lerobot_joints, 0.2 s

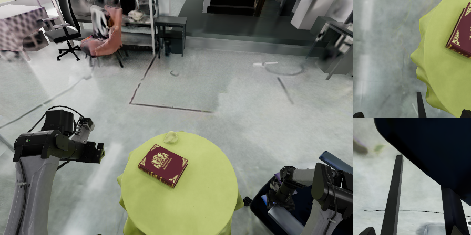R joints -20 128 65 -40 5 -13, 268 -461 -94, -25 1 -97, -12 -99 2, 71. L joints 14 76 98 -84 6 12, 272 400 314, 46 2 -89, 1 -100 -2, 92. Camera -46 67 850, 71 3 -71, 7 -100 2
{"right_j1.pos": -20.5, "right_j2.pos": 127.6, "right_j3.pos": 65.1, "right_j4.pos": -40.3, "right_j5.pos": 5.2, "right_j6.pos": -13.3, "right_grip.pos": 77, "left_j1.pos": 13.5, "left_j2.pos": 76.1, "left_j3.pos": 98.5, "left_j4.pos": -84.3, "left_j5.pos": 5.7, "left_j6.pos": 11.7, "left_grip.pos": 100}

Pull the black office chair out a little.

{"right_j1.pos": -22.2, "right_j2.pos": 123.6, "right_j3.pos": 57.6, "right_j4.pos": -41.6, "right_j5.pos": 6.4, "right_j6.pos": -17.1, "right_grip.pos": 76, "left_j1.pos": 13.5, "left_j2.pos": 76.1, "left_j3.pos": 98.5, "left_j4.pos": -84.3, "left_j5.pos": 5.7, "left_j6.pos": 11.7, "left_grip.pos": 100}
